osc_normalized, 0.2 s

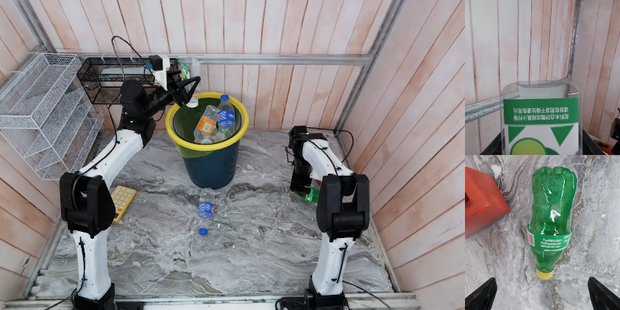R 390 -332 97, 7 -25 -97, -93 34 -15, 91. L 563 55 431, 57 -78 26, -82 -57 8, 58. Camera -119 -50 874, 64 -2 -77, -2 -100 1

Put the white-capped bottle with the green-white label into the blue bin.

[0.003, -0.003, 0.002, 0.007, -0.002, -0.003, -1.00, -0.001, 0.001, -0.003, -0.001, -0.002, 0.005, 0.32]
